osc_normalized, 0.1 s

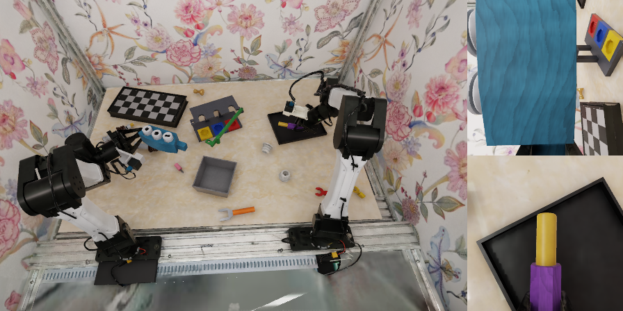R 426 -299 50, 23 47 -85, 94 -33 7, 22. L 342 267 170, 61 -79 -4, -3 2 -100, 25. Camera -183 -39 834, 53 0 -85, -5 -100 -3

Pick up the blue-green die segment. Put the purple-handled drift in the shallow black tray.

[-0.003, 0.002, -0.059, 0.009, 0.032, 0.001, 1.00, 0.000, 0.000, 0.000, 0.000, 0.000, 0.000, 1.00]
